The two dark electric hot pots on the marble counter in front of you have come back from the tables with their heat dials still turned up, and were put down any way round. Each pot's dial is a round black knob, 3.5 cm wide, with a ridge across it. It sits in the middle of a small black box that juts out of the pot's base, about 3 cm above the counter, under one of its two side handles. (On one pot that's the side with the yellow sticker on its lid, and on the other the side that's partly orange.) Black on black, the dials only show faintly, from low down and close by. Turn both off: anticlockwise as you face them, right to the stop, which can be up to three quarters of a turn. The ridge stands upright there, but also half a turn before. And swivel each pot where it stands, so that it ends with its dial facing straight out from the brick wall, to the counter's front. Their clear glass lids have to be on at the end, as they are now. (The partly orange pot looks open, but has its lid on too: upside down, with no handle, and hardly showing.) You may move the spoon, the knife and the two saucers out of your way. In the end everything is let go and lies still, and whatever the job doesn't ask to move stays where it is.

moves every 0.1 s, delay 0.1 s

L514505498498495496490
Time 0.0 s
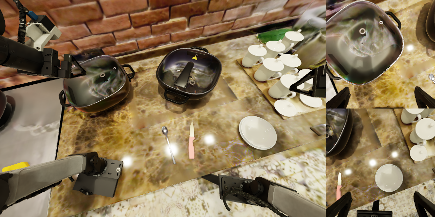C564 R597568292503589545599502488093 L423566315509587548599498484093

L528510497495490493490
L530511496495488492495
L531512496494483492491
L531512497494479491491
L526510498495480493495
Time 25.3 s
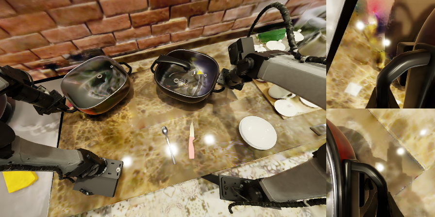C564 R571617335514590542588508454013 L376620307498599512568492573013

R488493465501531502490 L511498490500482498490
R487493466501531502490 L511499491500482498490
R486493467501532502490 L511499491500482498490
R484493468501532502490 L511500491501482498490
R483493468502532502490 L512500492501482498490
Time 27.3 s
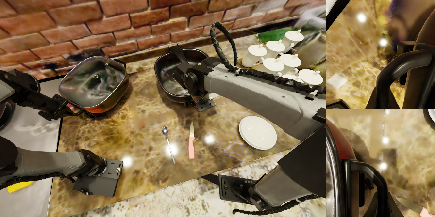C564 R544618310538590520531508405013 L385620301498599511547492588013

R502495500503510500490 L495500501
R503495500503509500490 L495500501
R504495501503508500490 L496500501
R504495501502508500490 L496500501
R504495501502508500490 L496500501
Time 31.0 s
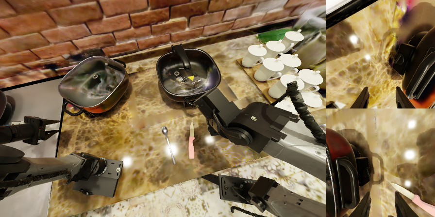C564 R547613292513584552518549415038 L377618285514586549515449585040

R485525514526498520506 L506523513528497489500
R484520519527499521505 L506519520529496490500
R483516522527499522500 L505515524530495491500
R482507527527500524500 L505509527531495493500
R481500530527500526500 L505505528531494493500
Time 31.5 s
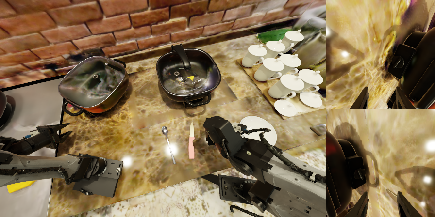C564 R548629290498572569508569428045 L381630288523566571499427569040

R480493532526499526500 L506499529530494494500
R480487532524498525500 L506495527528494494500
R480481529522497523500 L505492524525495495500
R481478527520496521500 L503490517519497497500
R484480523517496518500 L500489511514498498500
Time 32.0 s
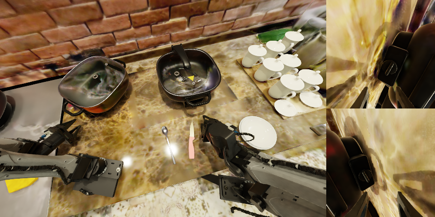C564 R545635297487555582492582444045 L384634295522544587488413547040

R487482519514496515500 L500489507510499499500
R488485516512496513500 L503492505508500498500
R490487514511496511500 L505493503507500497500
R491490512510496510500 L507494503506500497500
R492490510509496510500 L507495502505500497500
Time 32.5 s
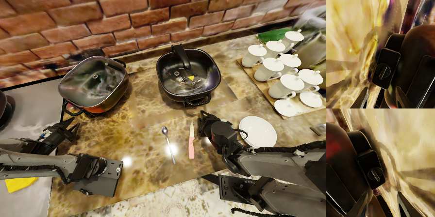C564 R542633303480545587482586452045 L382632297520538590488410541040

R493489508508496508500 L504497501503500498500
R494488506507497507500 L501497501
R495489504506497505500
R496492502505498504500
R497495501504498504500
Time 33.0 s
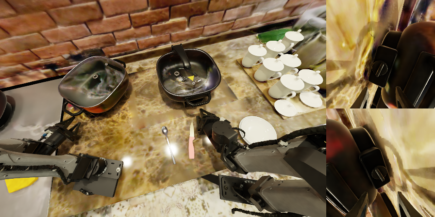C564 R541632305477539589478587456045 L384631298521534592486408538040

R497496501503498503500
R498496501503498503500
R499494501503498503500
R499495501
R499497500
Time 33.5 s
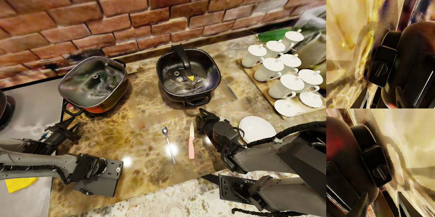C564 R540631305474537589477587457045 L384631298521534592486408537040

hold
hold
hold
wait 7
L500505508501507504506
L501510517502514508506
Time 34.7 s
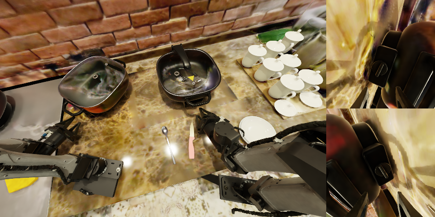C564 R540630306473535590476588458045 L384631298522534591486408537042

R500506507499502499500 L504512521504518513500
R499512515499503499500 L507511520505519516500
R497511522500504499500 L509508516507518518500
R496503525502504501500 L507507514508516519500
R496493521504503502500 L504507510506512515500
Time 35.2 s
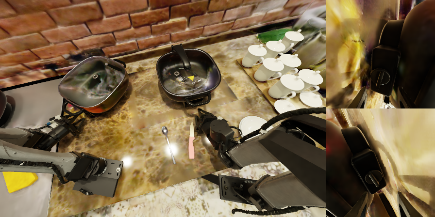C564 R540636308475540588478586455045 L386634306536534587509406533046

R497492518504503502500 L504506507506510514500
R498496516503503502500 L501506506506509514500
R498498515503503501500 L500505506507509514500
R499497513503503501500 L499505505505507511500
R499495513503503502500 L499505503510510519500
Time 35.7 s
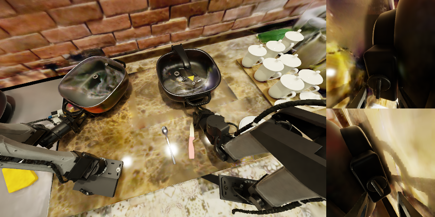C564 R538637313476539589477587456045 L388635309542534584528407524046

R499494514504503502500 L499504501514512528500
R499495515504503502500 L499504500516514531500
R500495512503503502500 L499504500512510524500
R500494509503502502500 L499504500507507515500
R501494507503502501479 L499502501505504508478
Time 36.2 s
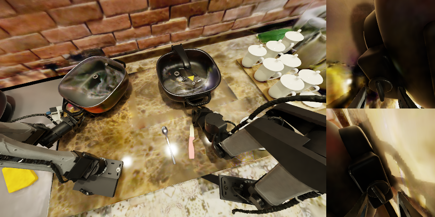C564 R538637316477538590476587457045 L388636309542535584554416508046

R501494506502502501479 L499502501503503504478
R500494506502502501488 L499501501502502502488
R499497504
R499498504
R499498504
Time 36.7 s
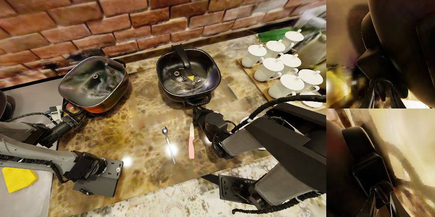C564 R538636316478537590475588458024 L388636309543535583559419504025

R499497504505494483500 L500501501494494485500
R499498504510487466500 L500501501486488471500
R499498503513482451500 L500501501479483458500
R499498502515478443500 L500501500475480452500
R499498502516477439500 L500501500474478448500
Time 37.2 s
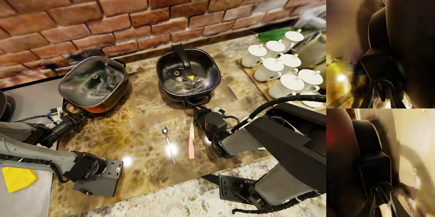C564 R538636317478536590507593464024 L388636309543534584537409518025

R499498502516476437500 L500501500473478447500
R500498501512482454500 L501501500480483460500
R500499501508489471500 L501501500487489474500
R500499501504494485521 L501501500493494485520
R500499501503497493521 L502501500496497491520
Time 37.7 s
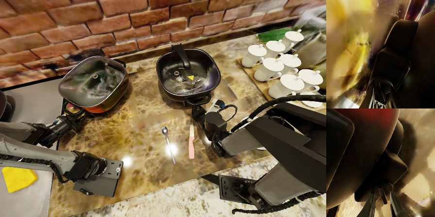C564 R537635317478536590562577484028 L388636309542535584489410543029

R500499500502498496512 L502500499497498494511
L502500499498498495500
L501499499499499497500
hold
R500500499496507519500 L501500500507506513500
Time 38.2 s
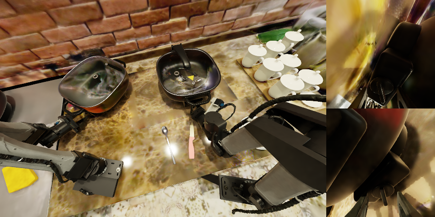C564 R537635318478536591567573487044 L388636309542535584483412545044

R500500499492514537500 L502500500515512528500
R500500499488519552500 L502500500521517541500
R500500499486522559500 L502500500525520548500
R500500500485523563500 L501500501527521552500
R500500500484524565500 L500499501529522554500
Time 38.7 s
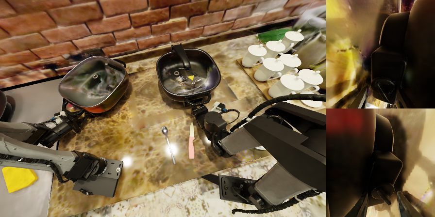C564 R537635318478536591534590473044 L388636309543535584512406533044

R500500500488518548500 L500499501522517541500
R499500500493511531500 L500499501514511527500
R499500500496506517486 L500499501508506516487
R499500500498503510486 L500499501505504510487
R499500500498502506492 L500498501504503507492
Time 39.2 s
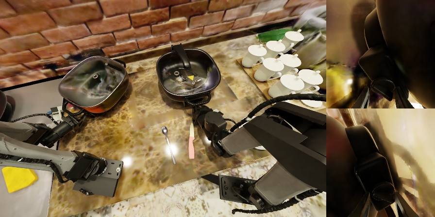C564 R538636318478536591479589460036 L388637310543534584554416507036

R499498500499501504500 L499499501503502506500
R499498500500501503500 L499499501502501504500
L499499501501501503500
R499499500504493483500 L499499501494495488500
R499498500509487465500 L499499501486489473500
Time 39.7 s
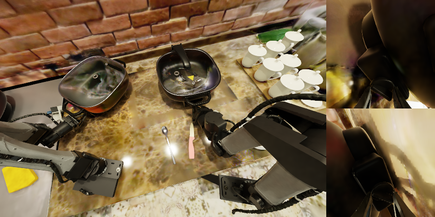C564 R538636318478536591475588459033 L388637310543534584556417504033

R499499500512481449500 L499499501479483460500
R499499500514478440500 L499499501475480453500
R499499500515476436500 L499499501473479449500
R499499500516475434500 L499500500472478448500
R500499500512481451500 L499500500479484461500
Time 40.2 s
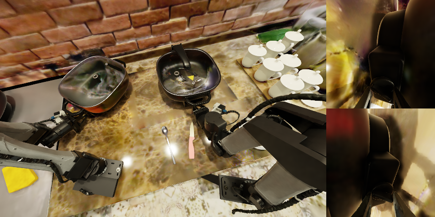C564 R538636318478536591534590473033 L389636310543534584511406532033

R499499500508488468500 L499500500487490475500
R499499500504493482512 L499500500492494487512
R499499500503496489512 L499500500495496492512
R499499500502497493507 L499500500496497494508
R499499500501498495500 L499500500497498496500
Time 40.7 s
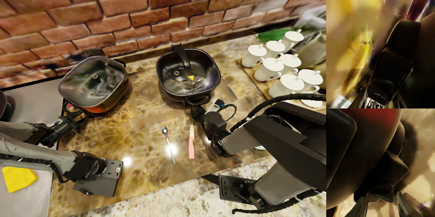C564 R537636318478536591564576485044 L389636310543534584485411544044

R499499500501499497500 L500500500498499498500
hold
R500499500496506517500 L500500500507506515500
R500499500492514536500 L499500500515512530500
R500499500488519551500 L499500500521517542500
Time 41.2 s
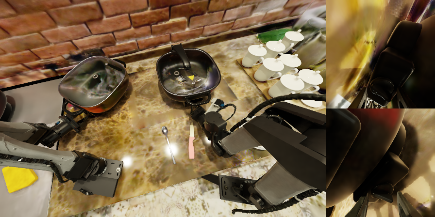C564 R537636318478536591562577484044 L389636310543534584486411543044

R500499500486522559500 L499500500525520549500
R501499501485524563500 L500500500527521553500
R500499500485524565500 L500500500528522555500
R499499500488518549500 L499500500520516541500
R499499500493512532500 L499500500513511527500
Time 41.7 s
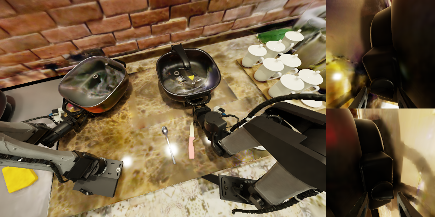C564 R538636318478536591497593463044 L388636310543534584542410515044

R500499500496507518500 L500500500507506516500
R500499500498504510500 L500499500505504510500
R500499501499502507500 L500500500503503507500
R500499501499502505500 L500500500502502505500
R500499500499501503500 L500500500502501504500
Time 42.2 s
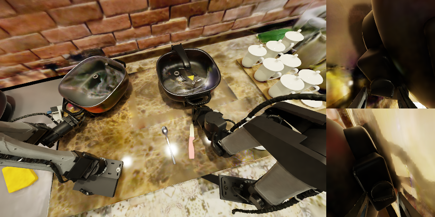C564 R538636318478536591477588460044 L388636310543534584556417504044

hold
hold
hold
hold
R499499501 L500499500
